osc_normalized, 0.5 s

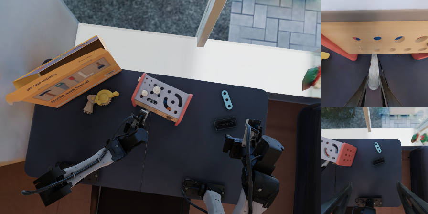R 270 -354 318, 48 1 -87, -1 -100 -1, 92. L 293 33 82, 62 -21 -76, -32 -95 0, 24. Camera 263 -65 1144, 10 2 -99, 13 -99 0

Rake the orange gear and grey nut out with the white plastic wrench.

[0.000, 0.000, 0.000, 0.000, 0.000, 0.000, -1.00, 0.000, -0.001, -0.002, 0.012, -0.007, 0.007, 1.00]
